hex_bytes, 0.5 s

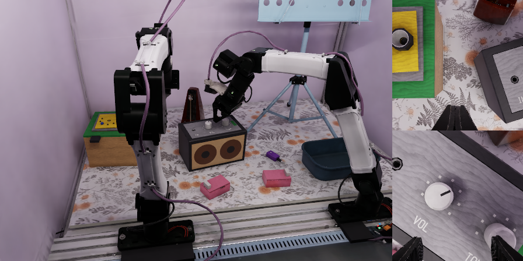R 86 507 930, -35 91 24, 57 0 82, 46. L -101 414 892, -3 86 50, 100 0 4, 0. Camera 688, 0 52 85, 100 -1 0

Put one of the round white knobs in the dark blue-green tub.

81C7F88167FE7FC7F1811800800800800800800FFF
